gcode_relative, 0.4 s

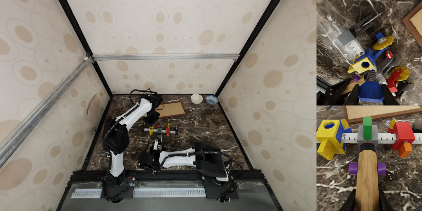R 194 61 56, 79 -6 -61, -9 -100 -2, 28. L 312 103 149, -3 -1 -100, 79 -62 -2, 34. Camera -55 64 799, 63 -1 -77, -1 -100 0

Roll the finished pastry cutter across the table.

T1 G91 G1 X0.0 Y0.0 Z0.0 A0.0 B0.0 C0.0 S0.0
T2 G91 G1 X0.3 Y1.4 Z-0.9 A0.7 B-0.2 C0.0 S28.9
